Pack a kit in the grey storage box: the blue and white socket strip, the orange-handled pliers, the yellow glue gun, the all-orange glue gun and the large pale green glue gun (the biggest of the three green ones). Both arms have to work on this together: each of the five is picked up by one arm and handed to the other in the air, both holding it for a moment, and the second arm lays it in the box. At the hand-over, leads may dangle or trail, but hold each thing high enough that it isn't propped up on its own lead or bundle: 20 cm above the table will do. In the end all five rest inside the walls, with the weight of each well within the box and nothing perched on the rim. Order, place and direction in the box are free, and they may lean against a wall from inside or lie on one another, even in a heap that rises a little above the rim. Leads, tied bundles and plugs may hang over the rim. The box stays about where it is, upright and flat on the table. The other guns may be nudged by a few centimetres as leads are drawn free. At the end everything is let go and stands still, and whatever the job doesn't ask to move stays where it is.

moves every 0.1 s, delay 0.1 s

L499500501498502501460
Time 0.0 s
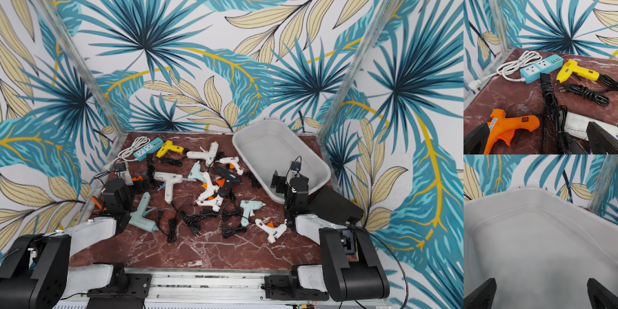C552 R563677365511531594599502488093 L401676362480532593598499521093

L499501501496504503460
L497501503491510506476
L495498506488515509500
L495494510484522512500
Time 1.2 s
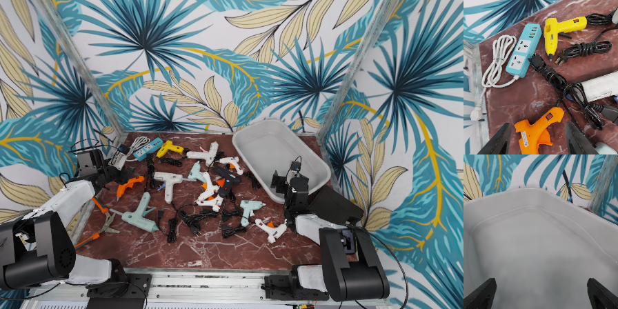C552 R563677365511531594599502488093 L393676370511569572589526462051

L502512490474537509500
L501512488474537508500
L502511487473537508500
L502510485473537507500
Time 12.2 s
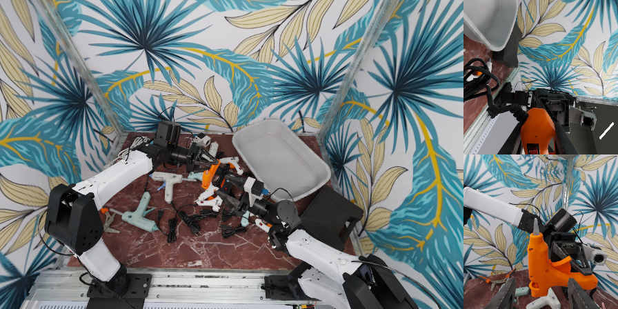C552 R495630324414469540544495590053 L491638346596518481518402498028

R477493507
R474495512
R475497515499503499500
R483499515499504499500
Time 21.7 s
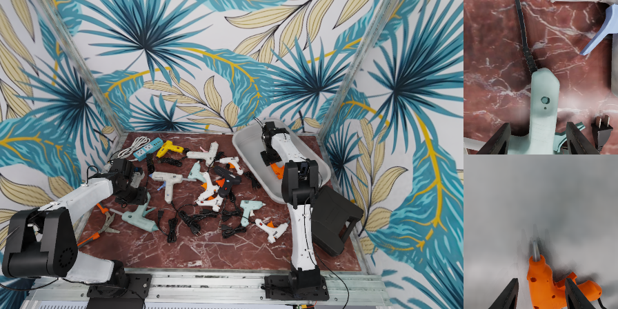C552 R557700394522596519593474526047 L406699342500597522600501496053

R498436477 L501522505
R497425469 L501518502
R495425466 L502515499
R494431467 L502514496
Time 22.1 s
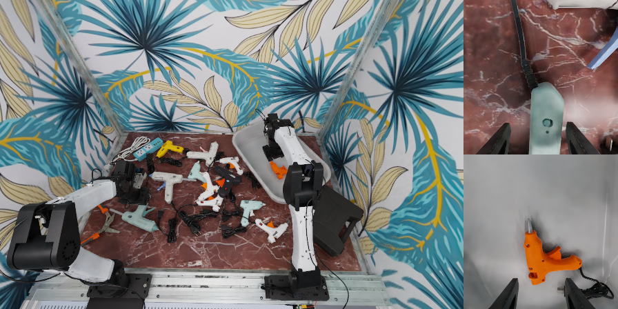C552 R557685390522596518593474525047 L406703345500597526600501495053

R495452472 L502514494497501499500
R497470476 L502514493496501499500
R499486482497500499500 L502514492496501499500
R499491488 L502513492496501499500
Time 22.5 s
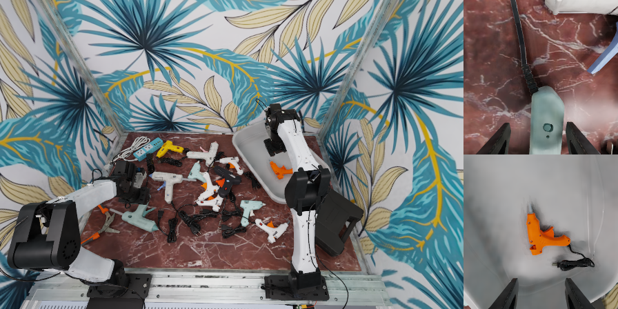C552 R556670384521596519593474525047 L406703345500596527600501495053

R499490493 L502511493497501499500
R499490494 L502506496
R499490495 L501502499
R499490495
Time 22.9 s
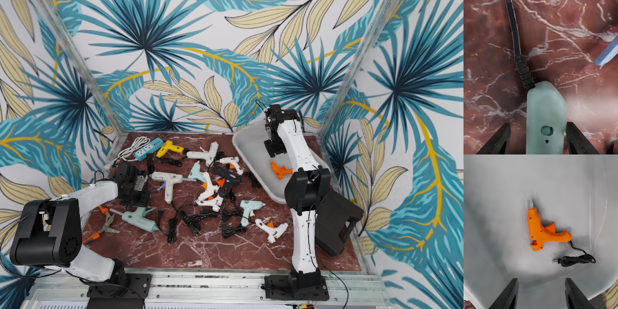C552 R556670383522596517593474525047 L406706343501597524600500495053

R499491496
R500494496
R501499498
R501503499
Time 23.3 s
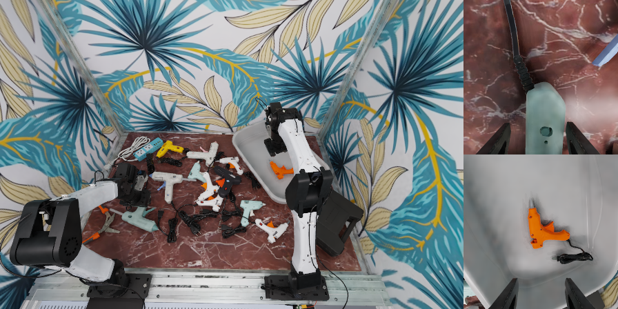C552 R555667382521596520593474525047 L406706344501597524600500494053

R501504500
R501503500
R501503501
R501503501
R500503501
R500503501
R500503501
R500503501
R500503501499500500522 L500500500500500500460
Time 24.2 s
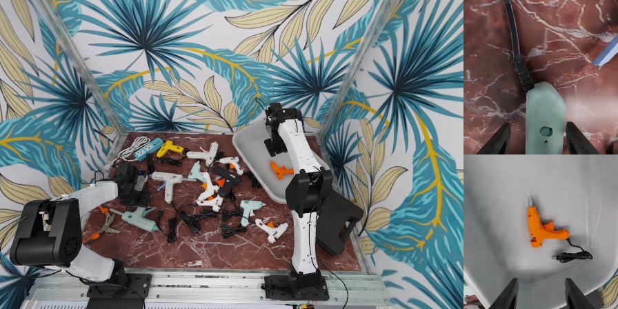C552 R556667382522596519593474525047 L406706343501597524600500494053

R500502501499500500522 L500500500500500500460
R500502501499500500511 L500500500500500500465
R500502501 L499500500500500501469
R500502502 L499500500499500501469
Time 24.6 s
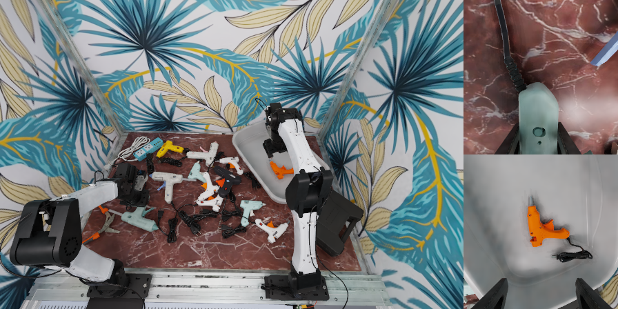C552 R556667381522596519593474525069 L407706344502597524600499494032

R500502501 L499500500500500501469
R497498498502500503500 L500496499
R494493494504499505500 L500492499
R487483485509498512500 L501479499501499499490
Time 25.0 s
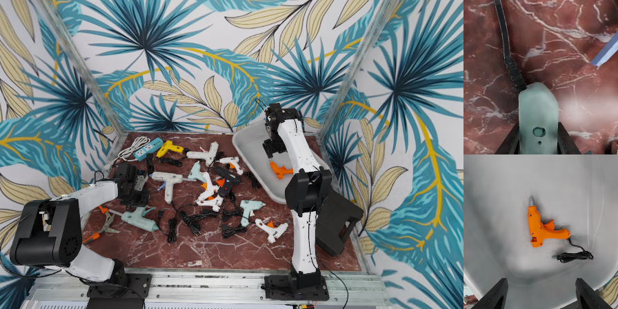C552 R556669381522596517593474526069 L407706344502597524600499494032

R479464480517497519500 L502466499502498498490
R470445476526495527500 L508445502504496493490
R465435477532495532500 L514428505507494489490
R461438479534494534500 L523416508507492482490
